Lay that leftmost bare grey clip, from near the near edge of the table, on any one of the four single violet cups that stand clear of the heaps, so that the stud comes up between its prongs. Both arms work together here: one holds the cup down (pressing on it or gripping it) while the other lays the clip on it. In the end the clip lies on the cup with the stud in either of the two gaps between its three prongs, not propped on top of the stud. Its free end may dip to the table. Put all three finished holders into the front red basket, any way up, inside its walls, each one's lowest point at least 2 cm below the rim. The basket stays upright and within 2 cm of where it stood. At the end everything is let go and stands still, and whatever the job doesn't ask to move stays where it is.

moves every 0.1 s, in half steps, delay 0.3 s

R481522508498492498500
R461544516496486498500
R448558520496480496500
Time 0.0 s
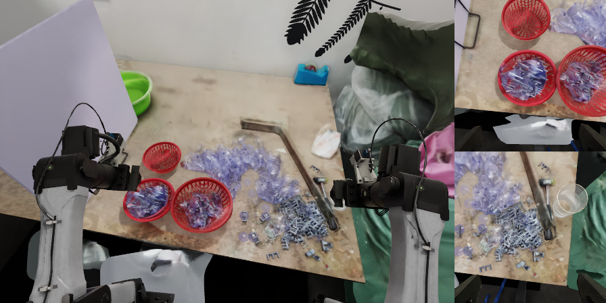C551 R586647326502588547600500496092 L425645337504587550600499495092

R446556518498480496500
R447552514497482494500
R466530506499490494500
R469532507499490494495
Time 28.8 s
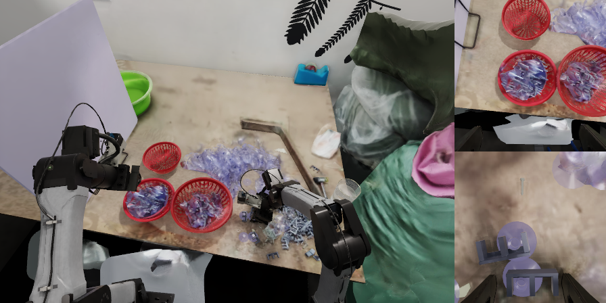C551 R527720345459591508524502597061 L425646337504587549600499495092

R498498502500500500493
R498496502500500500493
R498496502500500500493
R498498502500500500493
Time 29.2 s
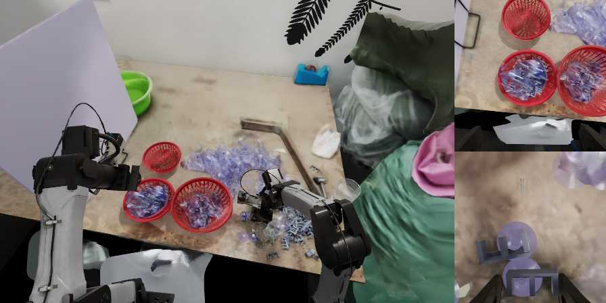C551 R527720345459591508524502597050 L425646337504587549600499495092

R498498502500500500493
R498498502500500500493
R498498502500500500493
R498496502500500500493
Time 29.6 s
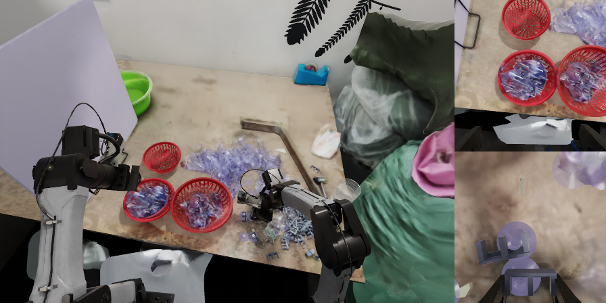C551 R527720345459591508524502597040 L425646337504587549600499495092

R498496502500500500493
R498496502500500500495
R498496502500500500495
R499484506504498502506
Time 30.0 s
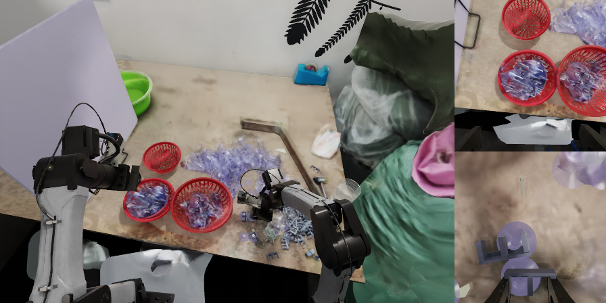C551 R527720345459591508524502597036 L425646337504587549600499495092

R497472508508498503500
R497474510508498503500
R497474508508498503500
R497474508508498503500
R497474508508498503500
R497474508508498503500
R497474508508498503500
R497474508508500501500
R497480508506500501500
R498488504
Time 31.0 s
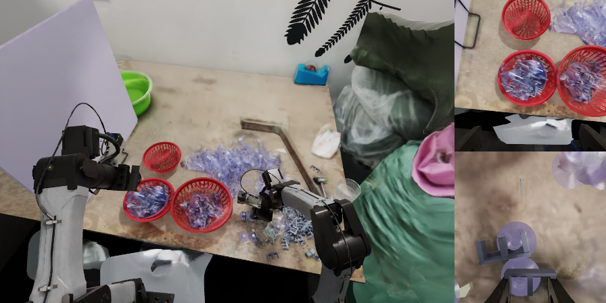C551 R527720345459591509524502597036 L425646337504587549600499495092

R500494504
R500496504
R498494504
R498494504
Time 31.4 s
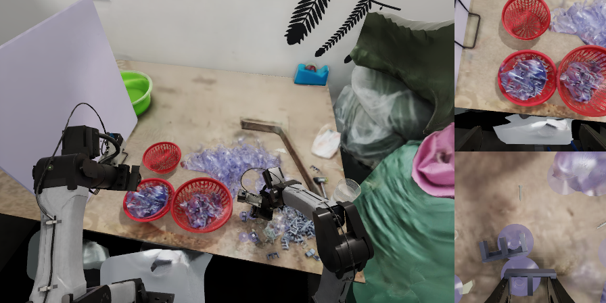C551 R526717346458590511524499597036 L425646337504587549600499495092

R498494504
R498494504
R498494504
R498494504
R500494504
R500496504
R500496504
hold
R500498504
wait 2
R501484506504500502500
R499470508508500503500
R508446503508500503500
R518428498506500501500
R500408502506494501500
R477394508510486501500
R441402514512482499500
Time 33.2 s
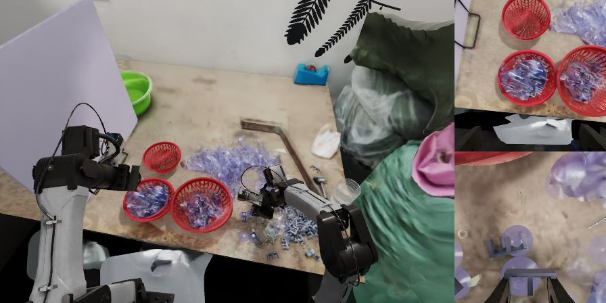C551 R527711344458590512524499597035 L425646337504587549600499495092

R411418513512476499500
R402452508508478497500
R412486507502482496500
R424518504495488490500
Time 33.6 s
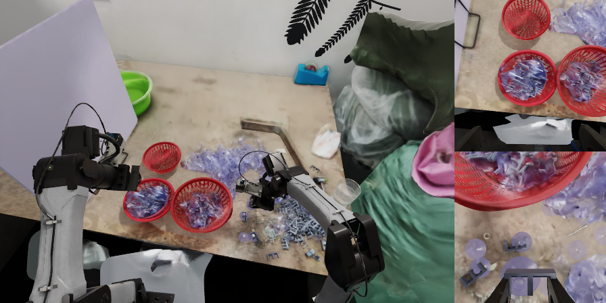C551 R519691346457589513515493599035 L425646337504587549600499495092

R426530504493490491500
R422530504497490490500
R422530504497492492500
R420534504497492490500
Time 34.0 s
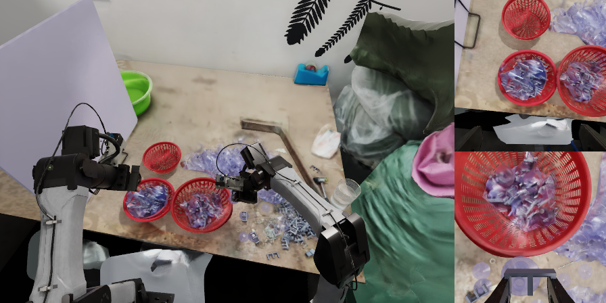C551 R503685346455589512503488599035 L425646337504587549600499495092

R420536504495492490500
R420538504497492490500
R424554506497492492500
R428570506497492492500
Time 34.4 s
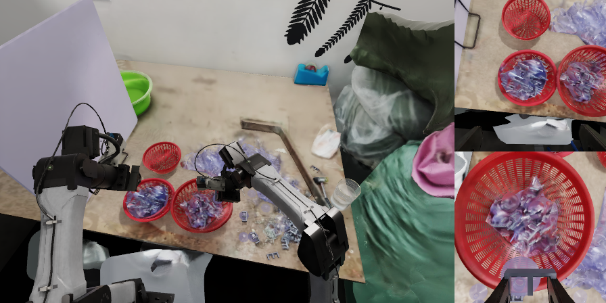C551 R487684345456589510493486599035 L425646337504587549600499495092

R436580505495494490500
R454594507495498492500
R473598507495500492500
R490598505495502492500
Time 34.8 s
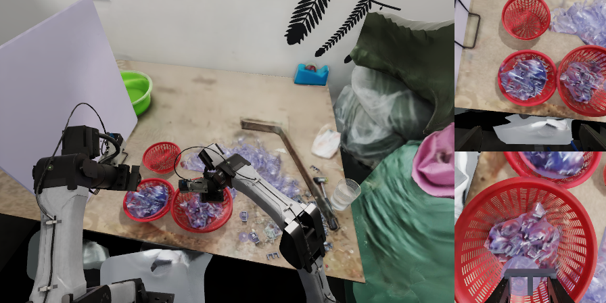C551 R476689345457590508487485598035 L425646337504587549600499495092

R502606498491504489500
R503606494489504487500
R505598491489504487500
R507590493489502489500
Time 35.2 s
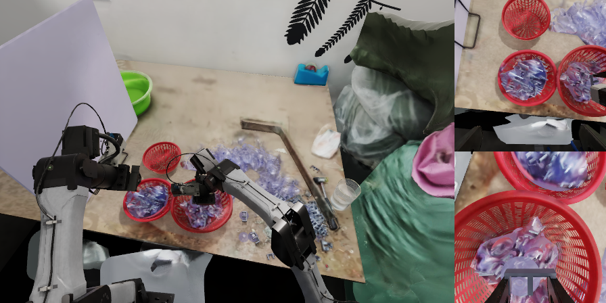C551 R470695347455588511487482597035 L425646337504587549600499495092

R509584493489502489500
R509584493489502489500
R509584493489502489500
R511584491489502489500
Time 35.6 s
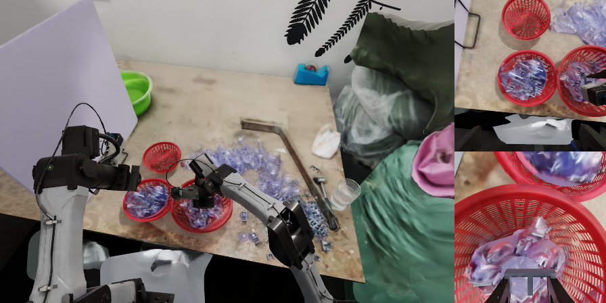C551 R470700347455589510487482597035 L425646337504587549600499495092

R511584491489502489500
R511576491489502491500
R511570491489502491500
R511566491489502491525
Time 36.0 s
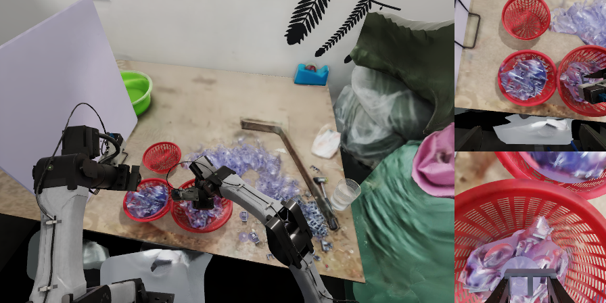C551 R470703347456589510487482598035 L425646337504587549600499495092

R511564491491502491525
R511564491491502491513
R513562491489502489500
R511558491489502491500
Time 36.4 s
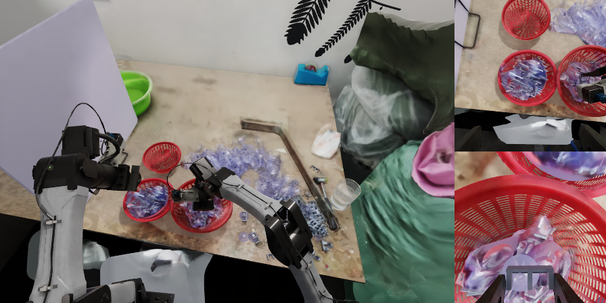C551 R469704347455589510487482597059 L425646337504587549600499495092

R511558491491502491500
R511558491491502491500
R511558491491502491500
R511558491491502491500
R511558491491502491500
R509552493491502491500
R506536495493502493500
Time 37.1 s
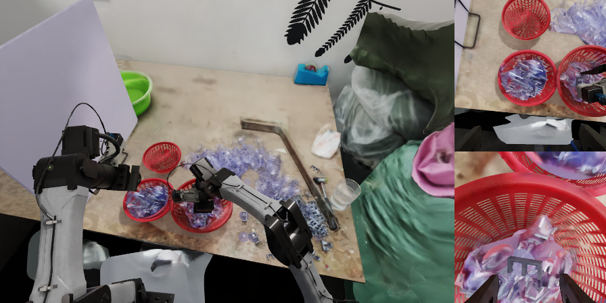C551 R470705346456589510487483598059 L425646337504587549600499495092

R504516498
hold
hold
hold
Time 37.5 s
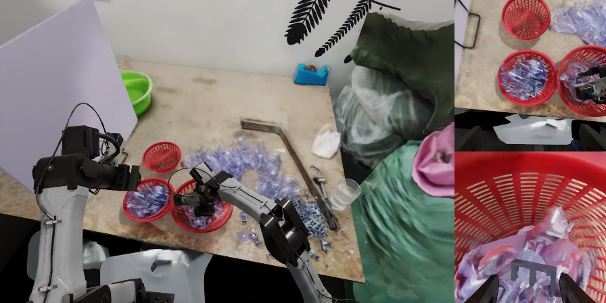C551 R471711346459591507487487598059 L425646337504587549600499495092

R508470499498502502500
R514442497498504504500
R530400499499508510500
R543358504500510516500
R555356508504510522505
R568378517507510525505
